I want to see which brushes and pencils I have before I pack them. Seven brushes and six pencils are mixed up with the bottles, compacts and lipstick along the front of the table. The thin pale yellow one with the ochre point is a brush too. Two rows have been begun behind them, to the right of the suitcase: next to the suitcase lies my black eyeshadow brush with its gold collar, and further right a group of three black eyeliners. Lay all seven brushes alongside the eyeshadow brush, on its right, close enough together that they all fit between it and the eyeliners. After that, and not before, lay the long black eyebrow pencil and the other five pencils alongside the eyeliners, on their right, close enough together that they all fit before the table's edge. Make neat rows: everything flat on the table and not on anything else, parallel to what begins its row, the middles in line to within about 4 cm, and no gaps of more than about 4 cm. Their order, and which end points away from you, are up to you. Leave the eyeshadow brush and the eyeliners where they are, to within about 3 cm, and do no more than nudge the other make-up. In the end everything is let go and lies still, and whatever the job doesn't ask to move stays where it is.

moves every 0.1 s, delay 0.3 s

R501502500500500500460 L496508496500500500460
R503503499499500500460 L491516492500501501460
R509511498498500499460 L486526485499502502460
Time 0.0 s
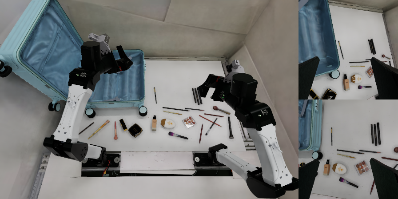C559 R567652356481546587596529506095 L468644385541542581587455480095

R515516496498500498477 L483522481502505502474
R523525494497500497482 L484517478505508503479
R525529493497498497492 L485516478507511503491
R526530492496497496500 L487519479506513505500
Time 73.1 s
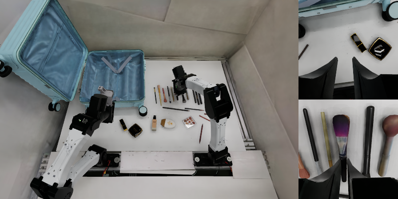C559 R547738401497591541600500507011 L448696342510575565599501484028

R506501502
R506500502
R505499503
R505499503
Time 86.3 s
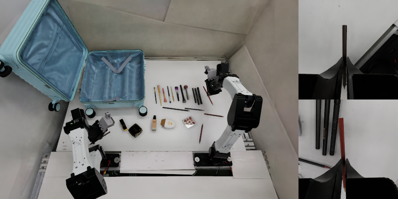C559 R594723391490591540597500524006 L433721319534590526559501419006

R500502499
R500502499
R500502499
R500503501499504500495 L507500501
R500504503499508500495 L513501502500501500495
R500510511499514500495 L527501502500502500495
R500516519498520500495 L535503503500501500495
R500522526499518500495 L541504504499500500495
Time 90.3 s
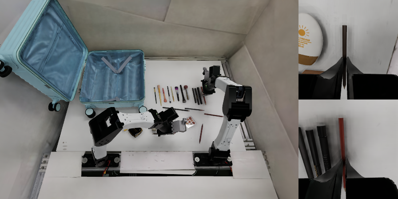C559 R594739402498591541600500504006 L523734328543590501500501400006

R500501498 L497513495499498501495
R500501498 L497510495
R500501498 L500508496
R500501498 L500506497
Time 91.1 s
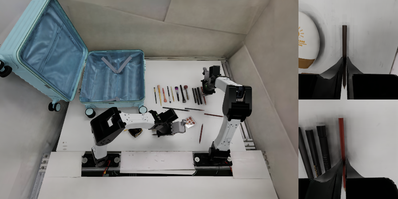C559 R594739402498591541600500504006 L522737328542591501501500400006

R500501498 L501502499
hold
hold
hold
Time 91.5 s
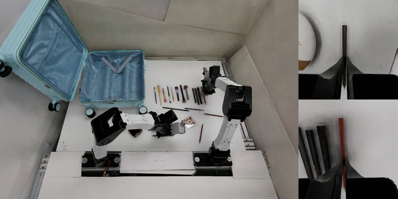C559 R594739402498591541600500504006 L522738327542591500502500400006

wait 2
R500501499499500500521 L499500500500500501523
R500500499499500500521 L499499500500500501523
R500491500500500500519 L499491500500500501520
R503482500 L499484500
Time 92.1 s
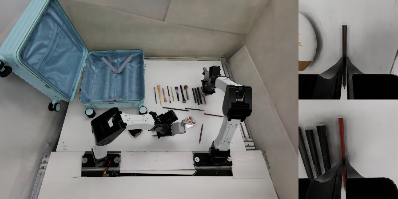C559 R594739401498591541600500504007 L522738327542591501502500400007

R504466498500497499500 L495469500500499500500
R505451497501493499500 L494454502501497499500
R508440488503485499500 L478440507501492496500
R510429485509478500500 L464430512502488494500
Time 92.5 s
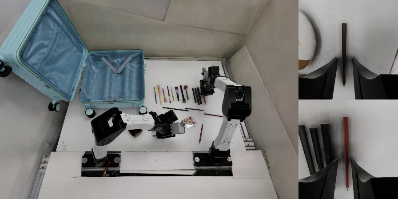C559 R592739399497593537600501506026 L521738327540592500503499400028

R509435483511475501500 L455436513502486494500
R507449482511474502500 L450450511500485497500
R503469480508475502500 L453468505498486500500
R502483475506473503500 L453478502497484501500
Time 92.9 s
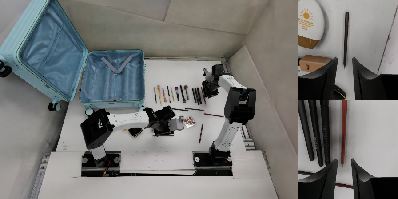C559 R595730392495595531599500516026 L517724328544590505508501400028

R503485473507471503500 L452480504498481500500
R504484473509468503500 L450478505500477498500
R504483474510467503500 L450478508501475496500
R503487477511466503500 L449481508502473496500
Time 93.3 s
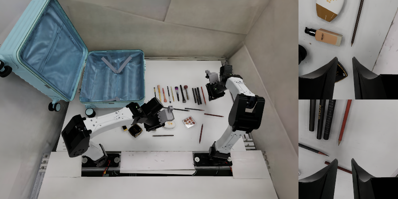C559 R598725380485595528592504539026 L503712331545588512525501403028

R502492479510465503500 L449484508501472496500
R500495484510465503500 L449486508502472496500
R499496489510465503500 L450487508502471496500
R498497494510465504500 L449488508502471497500
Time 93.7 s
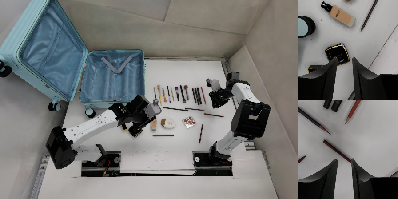C559 R601725368475594522578506562026 L489706334545585526548501412028

R498498497510466504500 L450488508502471497500
R497499500509466504500 L450490508503472497500
R496502501508467504500 L450491506503472498500
R496503503507467504500 L455492505503474498500
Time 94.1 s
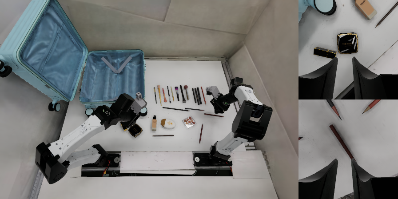C559 R602727362467593515556506583026 L475701337540582541571500429028

R497500506507468505500 L461492504503475498500
R497499508508477504500 L468494503503476499500
R499497512508485504500 L472496502503477499500
R499495514509492503500 L476496502503478499500
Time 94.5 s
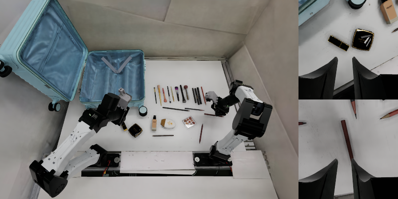C559 R601731359461592503528509596026 L462698340530578554587500451028

R499497513508496503500 L477497503503479499500
R499496513508498503500 L479496503503480500500
R499495513507499503500 L481497502503482500500
R498495513507500503500 L483497502502487500500
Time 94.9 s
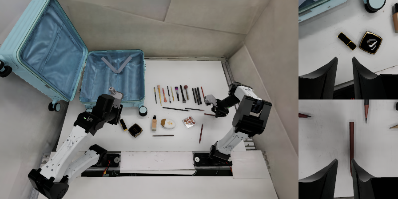C559 R601732358460592499517508598026 L456697341522577560594500466028

R498495513507500503500 L483497502502491500500
R498495513507500503500 L484497502501494501500
R498495513507500502500 L485497501501497501500
R498495512506500502500 L490497499
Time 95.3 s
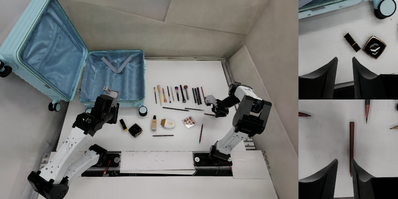C559 R602733358460592499515508599026 L452696342513575564598500480028

R499495509505500501500 L494497499
R500495507504500501500 L497497498
R501496505 L499498498
R501496503 L499498498
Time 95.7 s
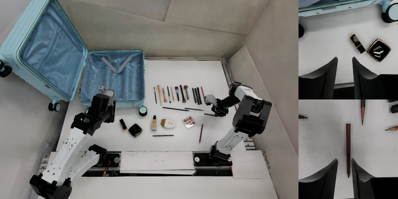C559 R601732360458591502515505599026 L448696343508575565599501487028

R501496502 L498498498
R501496502 L498498498
R501496502 L499498499
R501497501
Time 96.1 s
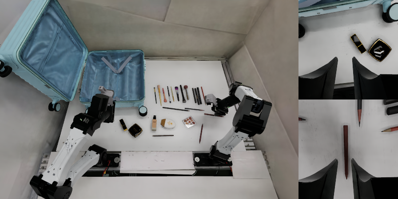C559 R601732361457590504515503599026 L448696343509575565599501485028

R501498501
R501499501
hold
hold
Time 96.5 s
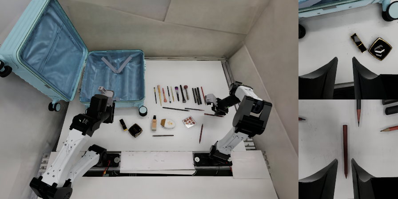C559 R601732361457590505515502599026 L448696342510575565599501484028

hold
hold
hold
R502504503501501499500
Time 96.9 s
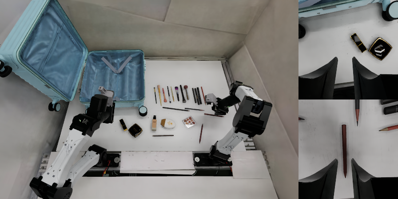C559 R601731362457590505515502599026 L448696342510575565599501483028

R504507508503501498500
R504511508503501498500
R503515505
R501518500
R499521495497501500500
R498523491495501501500
R498523491495501501500
